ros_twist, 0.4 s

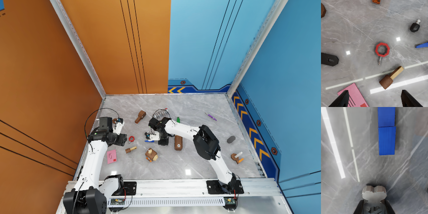R 271 41 19, 1 1 -100, 100 -9 1, 27. L 249 307 143, 41 -11 -90, -26 -97 0, 68. Camera -113 53 892, 63 0 -78, -1 -100 -2

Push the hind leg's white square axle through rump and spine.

right_twist: {linear: {x: 0.001, y: 0.001, z: -0.001}, angular: {x: 0.00, y: 0.00, z: 0.00}}
right_gripper: {position: 0.000}
left_twist: {linear: {x: 0.001, y: -0.001, z: 0.000}, angular: {x: 0.01, y: 0.01, z: 0.00}}
left_gripper: {position: 0.068}
